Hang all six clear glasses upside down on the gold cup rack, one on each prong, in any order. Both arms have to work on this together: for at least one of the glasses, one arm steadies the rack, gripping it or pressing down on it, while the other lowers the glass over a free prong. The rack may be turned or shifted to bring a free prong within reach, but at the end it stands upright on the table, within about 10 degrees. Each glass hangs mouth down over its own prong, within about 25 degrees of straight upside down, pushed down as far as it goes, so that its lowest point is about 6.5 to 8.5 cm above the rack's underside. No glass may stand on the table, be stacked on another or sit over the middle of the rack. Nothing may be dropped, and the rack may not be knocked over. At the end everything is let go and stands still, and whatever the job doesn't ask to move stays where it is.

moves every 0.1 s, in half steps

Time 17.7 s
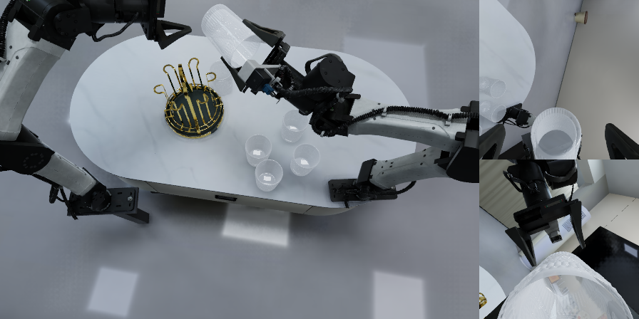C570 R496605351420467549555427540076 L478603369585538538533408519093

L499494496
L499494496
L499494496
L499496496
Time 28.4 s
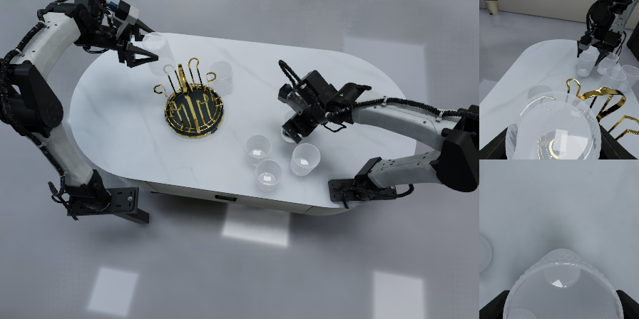C570 R540694352471592527569501572093 L444652389596527498500494400069

R488518509505498503494 L515494488520500499500
R491514506502498501488 L514498490521500501500
R493514504502498501488 L512504491519500501500
R495516503502498499488 L511514493519500501500
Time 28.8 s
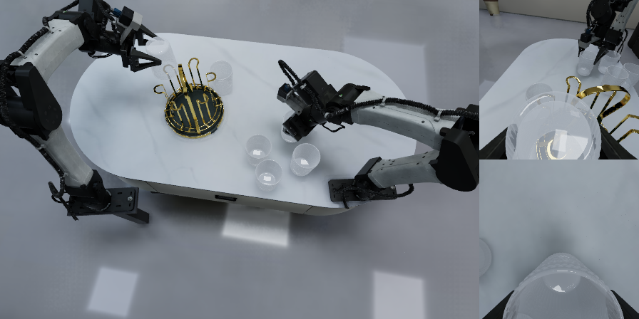C570 R539694353470591528569501573077 L445656388596527499500495400069

R497514503502498499488 L509524494519500501500
R498504501501498498488 L507540496519500501500
R499492498499498498494 L506548498519502501500
R500474500501498502494 L506554500519502501500
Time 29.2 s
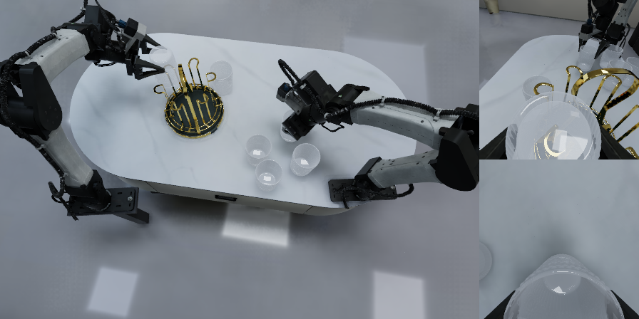C570 R538694353469591529569501573076 L446662388596527499500494400069

R499456502502498506494 L505560503519502501500
R491438504506496515504 L505566505517502502500
R482420509509496527500 L506568507517502502500
R470402512516496535500 L506556507517502502500
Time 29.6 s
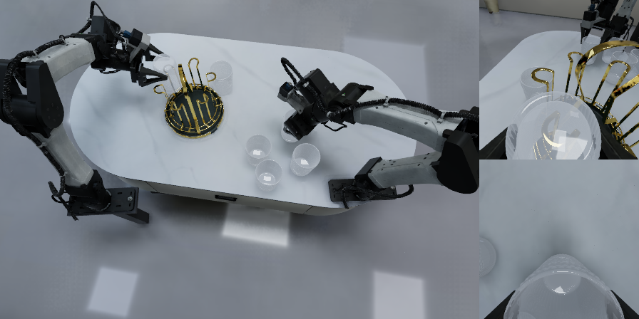C570 R539692352466590527568504573076 L445671387596527499500495400069

R460392515518494543500 L505546505517500502500
R452388515520494544500 L505530505517500502500
R446382516521494548500 L505520503515500502500
R439374518524494550500 L505514503513500501514
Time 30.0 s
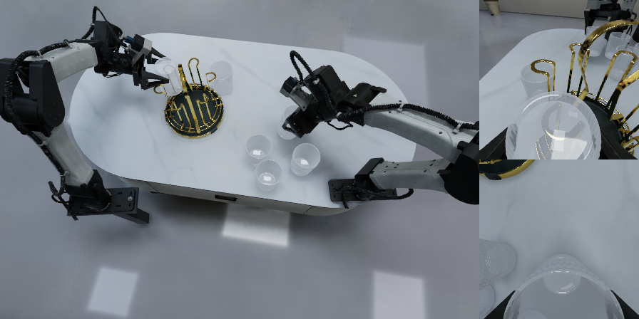C570 R536685351454584529566510575076 L446674388597526500500499400071

R435366519525496553500 L504514501511502501509
R430360518526496557500 L504516501507500504505
R428354517526496559500 L502522499506500507500
R427348513527496561500 L496508499504498507500
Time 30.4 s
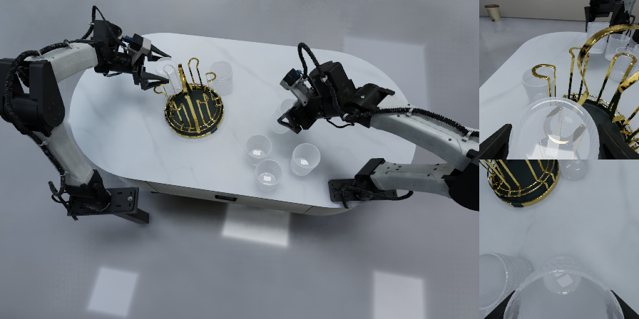C570 R531677352442575532564517575076 L446673388597524500499501400079

R437366511524496550500 L496506499504498507500
R436362507524494552500 L489492499502498508500
R435354505525494553500 L483464498500496506500
R443364505524494550500 L484464500500496506500
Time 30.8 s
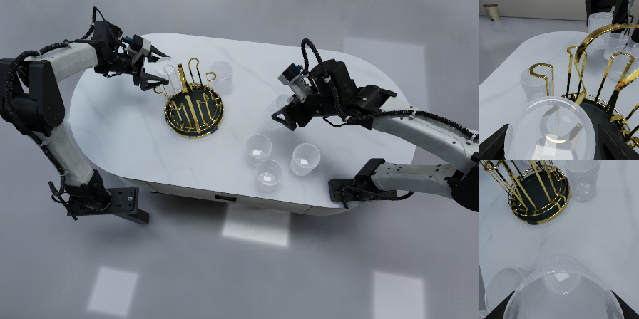C570 R526671352434567533561522576076 L446673387597524499499500400079

R441352503525494553500 L482436503500492506500
R438342500526494557500 L487422491499486502500
R444352500526494551500 L487428491501488504500
R442342499528494557500 L495426481498484501500
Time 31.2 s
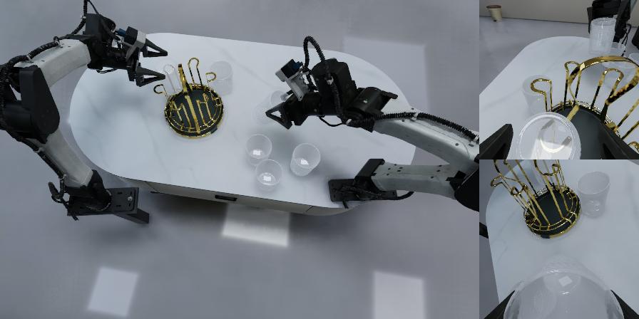C570 R521665351427559534557527577076 L445664386597524501501500400079

R453356502525496549500 L496458491496486501500
R448344497527496555500 L500460484493482498500
R458356497524496550500 L498466494498486501500
R453344496527494555500 L503450487499482498500
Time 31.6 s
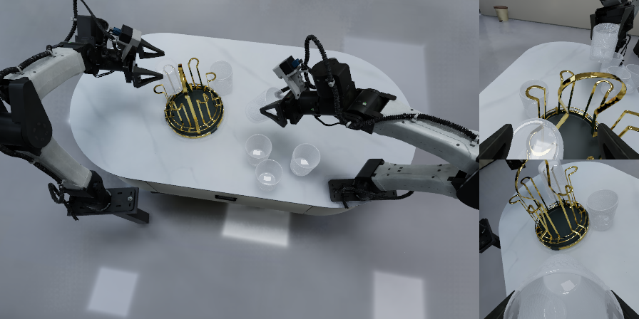C570 R517660351421551535554530579076 L445660383598521505506495400079

R463354500525496549500 L503454495502486499516
R455344493527496555500 L508448483501484496516
R463356493524496550500 L507460494501486498509
R458344490525496553500 L509452485500482494500
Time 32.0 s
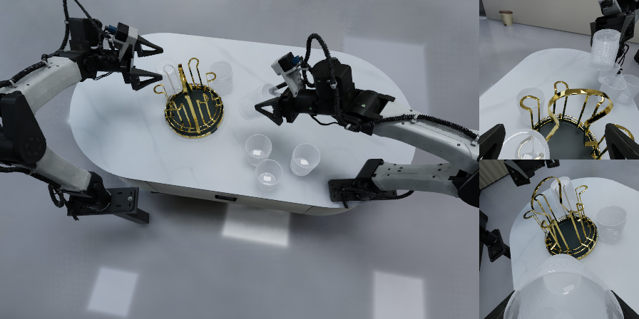C570 R513655350416542535550533580076 L446655379598518508509492401093

R470356496523498548500 L507458496503484497500
R463346491525498553500 L509444487502482493500
R470356496524498550500 L506450498505484495500
R463344493525498555500 L509444487502480491500
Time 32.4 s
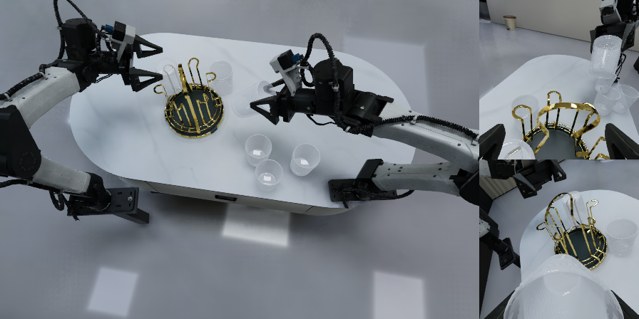C570 R509649348412534534545535582076 L448650376598514511512490401093

R472358497523500548500 L505454497504482493500
R465350493523500554500 L510438483503480487500
R463342491524500558500 L513420478501476481500
R470350496523500554500 L510430483502478483500
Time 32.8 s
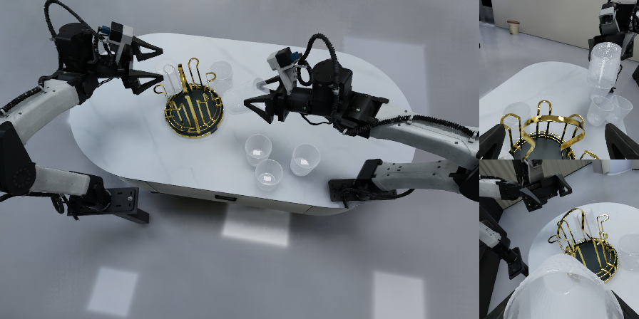C570 R505644347409524532540537584076 L450645370599509513514485402093

R474346495523502556500 L509416481503476479500
R485356498522504550500 L502436499504478484500
R481352493520502553500 L505432488501476479500
R481352493520502553500 L505428486500476477500
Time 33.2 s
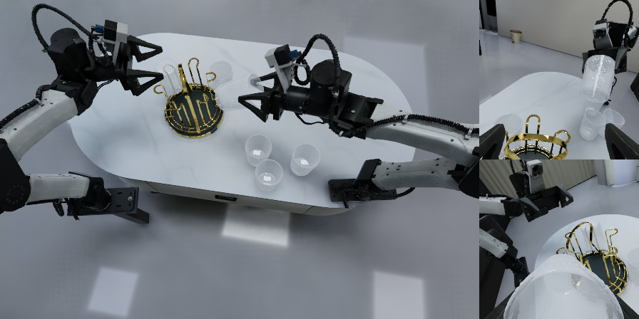C570 R501639346407516532536538585076 L452638365599502516516482403093

R479346491521500556500 L507414473499476471500
R485354491520502551500 L503424487502476475500
R487346489519502555500 L502418485501476471500
R496352491518502551500 L496438499500476477500
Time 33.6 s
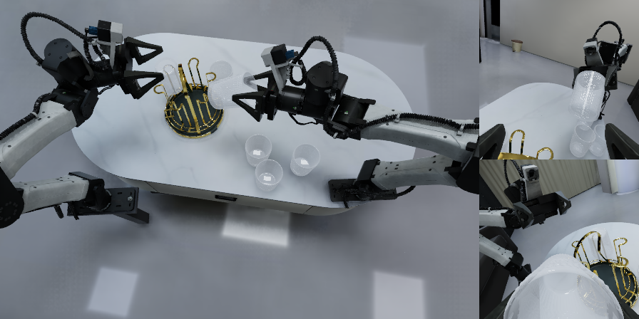C570 R498636345406509532532539586076 L455630360598494519517478404093

R493346489518502553500 L498434492497476474500
R500354492519502549500 L492444502501478479500
R495346489519502555500 L496430486499478471500
R499352490518502551500 L493440496500478475500
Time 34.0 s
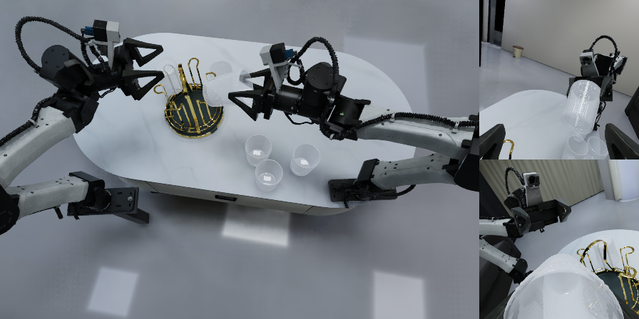C570 R495634345405503531530540587076 L457625356597488521518474405093

R494342487519500555500 L495426483498478468500
R501348487518502551500 L490436494499478471500
R506352490517502549500 L486448502500480477500
R507354488517502549500 L485448504500478477500
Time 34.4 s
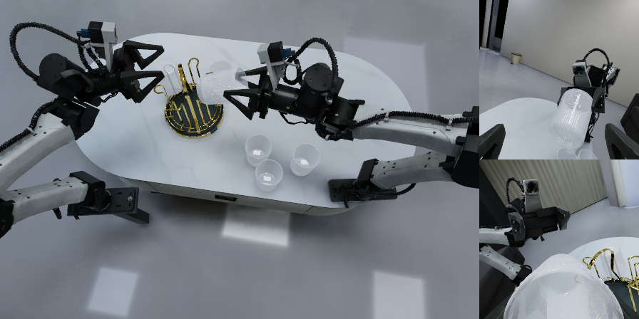C570 R493631344405498530527540588076 L458621353596482523517471406093

R500346485517502557500 L491432488495480466500
R502350485516502554500 L490434486498482468500
R509356485515502550500 L484442494501482473500
R510346485517500556500 L481434497498478468500
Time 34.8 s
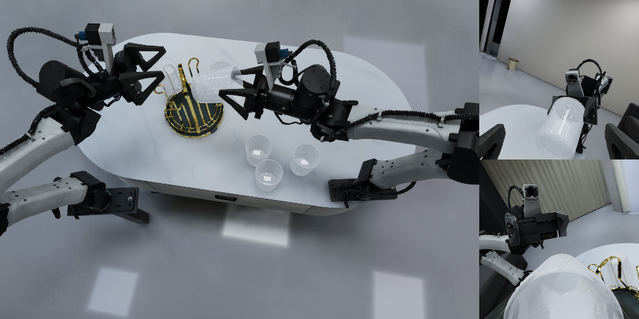C570 R491628343405491530524540588076 L460616349594475524515466407093

R513348488516502554500 L481444499497480472500
R513356488515502550500 L481450499500482475500
R517362485512502546500 L476450504502480477500
R510352483515500556500 L483440492495482466500
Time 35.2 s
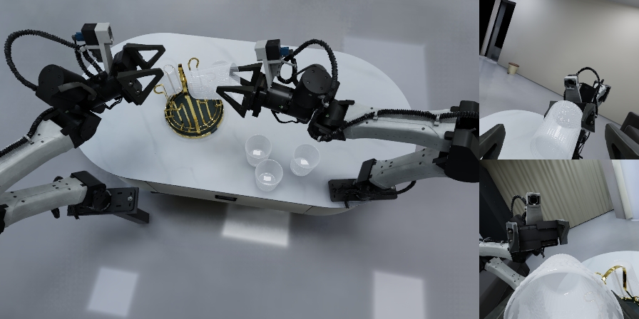C570 R489625343405486529521540589076 L461613347592470527515463408093

R510356483514500554500 L483442490496484468500
R505348480516498560500 L482428480493486456500
R516352481515500556500 L474436495496482462500
R521354484514502552500 L473446499498482468500
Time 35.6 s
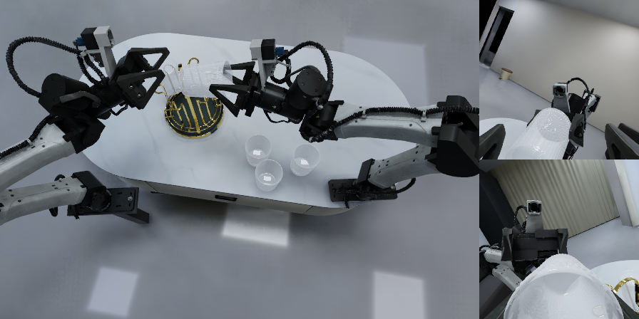C570 R486622343406478527517540590076 L463609343589463527509458410093

R522352482513500557500 L471442499494484462500
R516346481514500562500 L475436490490486453500
R516356481513498559500 L477442490493488458500
R522362480513498557500 L473450501492486461500
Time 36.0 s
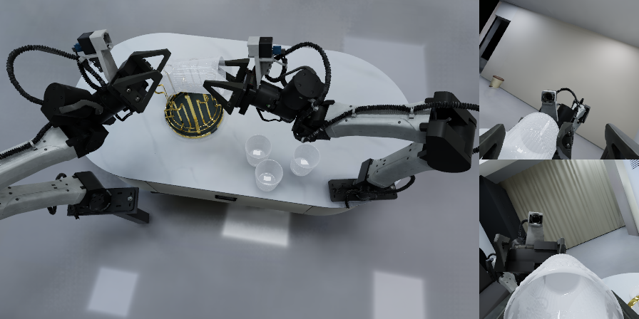C570 R483618342408470526513539591076 L464605339584453526503455411093

R528362480512500555500 L471458514490484463500
R530362480512500555500 L476466517489486466500
R530370480511500549500 L477472514491488473500
R535380483510500545500 L473472515494486477500
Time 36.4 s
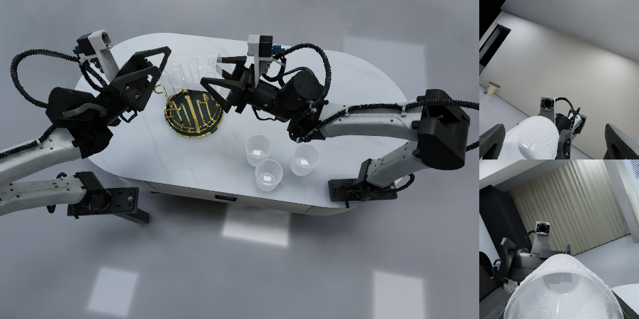C570 R482615342410463525510538592076 L465603339580448529500452412093

R535388484507500542500 L471474514497486480500
R533390485506500540500 L474478513495488483500
R533394485506500538500 L476482512496488485500
R531404485507502535500 L480484511497490488500
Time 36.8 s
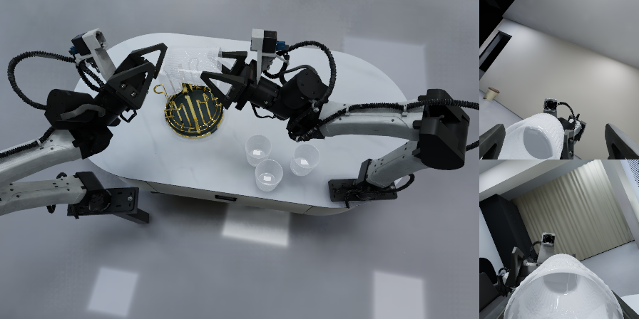C570 R483608341414456524506538592076 L463601340577444531500452412093

R528428488507502527500 L484488510497492490500
R523458492505502517500 L489492507498494494500
R514480496502500508500 L493496504
R508490498
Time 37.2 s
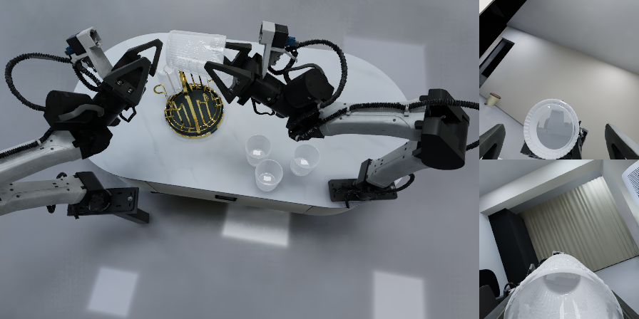C570 R485601340419447524504536593076 L461600341573441534501451413093

R504496499
R504498499
R504498499
R504498499
hold
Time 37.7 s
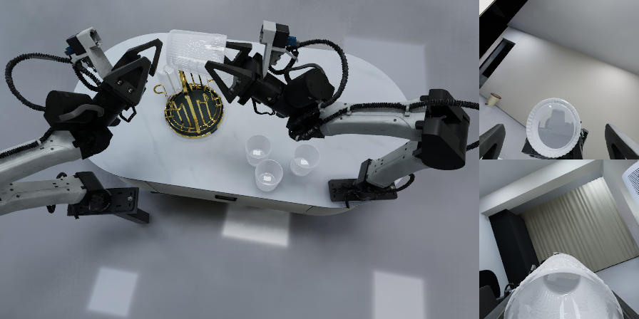C570 R486601340419447524503536593076 L461600341573441534501451413093

hold
hold
R496506501
R496508501
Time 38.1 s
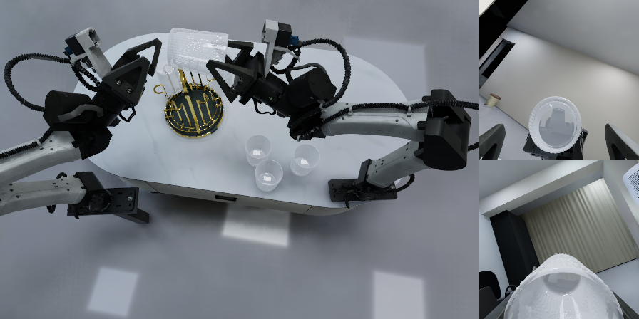C570 R486600340419446524503536593076 L461599341573441534501451413093

R496508501 L504502499
R496508501 L504504499
R496508501 L516506500500500500500
R496508499 L531508500499498498500
R496508501 L553504505
R496506501 L563496512499494498500
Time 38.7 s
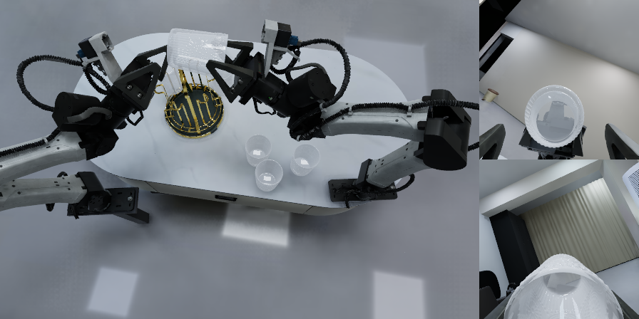C570 R486600340419446524503536593076 L467603340576444533500448414093

R496506501 L556478516503492495500
R498504499 L542454512507490488500
L527448509510490485500
L520454507509492487500
